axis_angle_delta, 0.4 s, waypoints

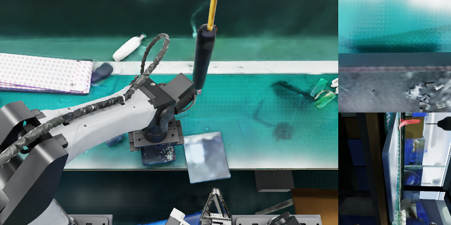R 85 -104 10, 99 -8 -7, 7 -1 100, 58. L 213 39 33, -2 2 -100, 15 -99 -2, 85. Camera 3 -2 720, 40 1 -92, 0 -100 -1

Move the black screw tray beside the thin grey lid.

right position: 0.0 0.0 0.0; rotation: 0.73 0.04 0.68 0.1; gripper: 5.6
left position: 0.3 -0.1 -1.6; rotation: -0.78 -0.61 0.13 0.9; gripper: 4.4
